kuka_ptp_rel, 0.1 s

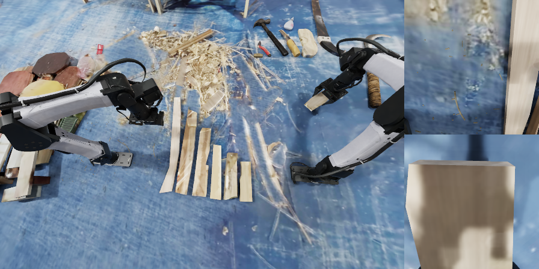R joints -7 115 91 -68 1 47, 371 -537 74, -3 0 -100, -81 -59 2, 57. L joints -55 91 77 -77 1 -57, 153 266 143, -1 -1 -100, 3 -100 0, 90. Camera -80 -6 716, 32 7 -94, 9 -100 -4

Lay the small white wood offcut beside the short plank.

R: PTP_REL {A1 -0.16, A2 -0.10, A3 0.18, A4 -0.20, A5 -0.18, A6 -0.17}
R: GRIP(16.2)
L: PTP_REL {A1 2.69, A2 -0.70, A3 -0.76, A4 -0.25, A5 -0.23, A6 2.61}
L: GRIP(91.7)
